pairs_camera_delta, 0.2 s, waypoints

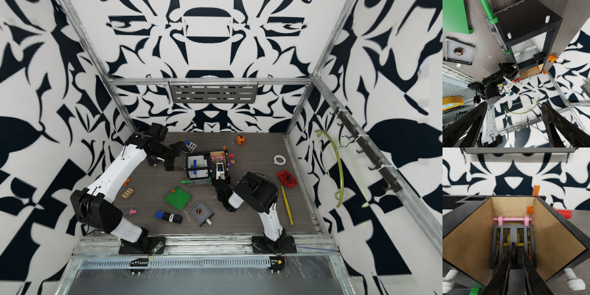R -9 126 939, -10 -65 75, 99 -8 6, 18. L -166 62 765, 62 36 70, 15 -93 34, 89. Camera 891, 1 -63 -77

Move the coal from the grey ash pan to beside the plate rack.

R: position x=-2 y=-2 z=-6 rotation rx=+0.7 ry=-1.2 rz=+0.2 | L: position x=+0 y=+0 z=+0 rotation rx=+0.0 ry=-0.1 rz=+0.0 grip=+1
